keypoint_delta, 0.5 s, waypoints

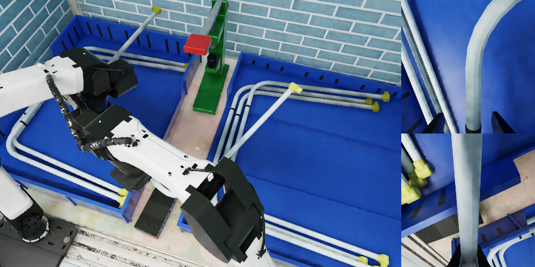R -136 676 294, 14 98 11, 64 -17 74, 13. L -295 672 426, -34 94 6, 64 18 75, 48. Camera 800, -1 85 52, 100 1 0

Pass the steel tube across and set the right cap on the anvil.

R499500500508498511492502492 L500496501504500507497500501
